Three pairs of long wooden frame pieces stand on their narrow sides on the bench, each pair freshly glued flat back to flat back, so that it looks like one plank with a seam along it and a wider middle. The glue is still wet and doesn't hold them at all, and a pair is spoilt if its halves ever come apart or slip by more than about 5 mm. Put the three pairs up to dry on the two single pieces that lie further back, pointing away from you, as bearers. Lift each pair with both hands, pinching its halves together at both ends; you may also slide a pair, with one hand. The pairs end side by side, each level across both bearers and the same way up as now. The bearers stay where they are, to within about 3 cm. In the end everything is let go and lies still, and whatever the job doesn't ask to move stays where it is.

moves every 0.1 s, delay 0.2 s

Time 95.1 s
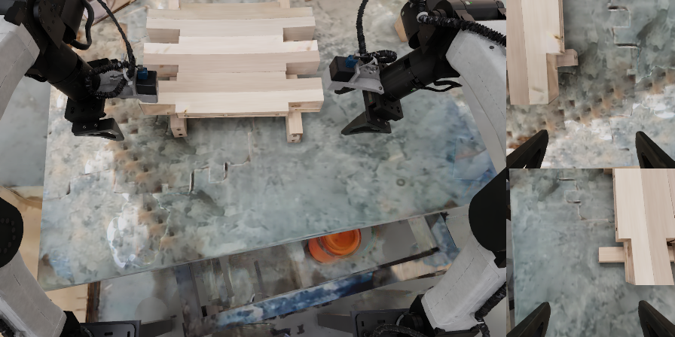C568 R543642335442581497496501600082 L445643332528596500503499400082

hold
hold
hold
hold
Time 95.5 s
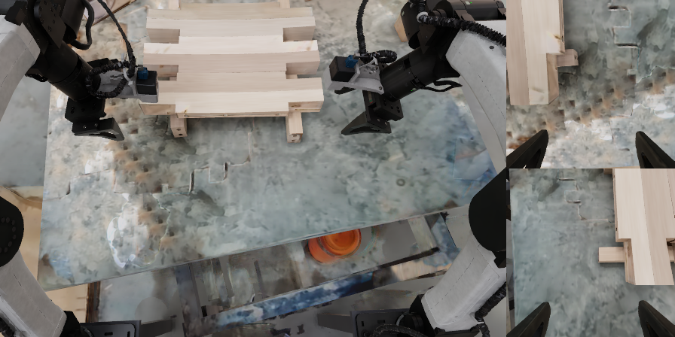C568 R543642335442581497496501600082 L445643332528596500503499400082

hold
hold
hold
hold
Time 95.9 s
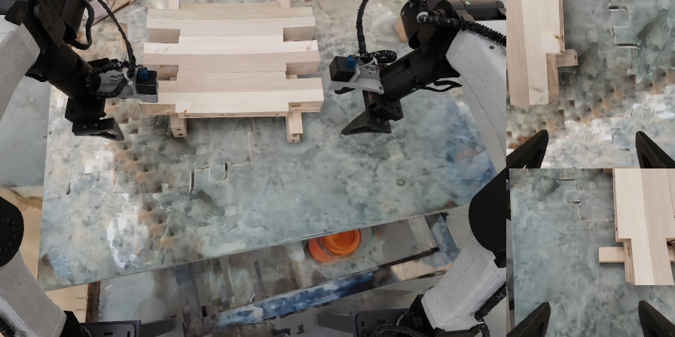C568 R543642335442581497496501600082 L445643332528596500503499400082

done
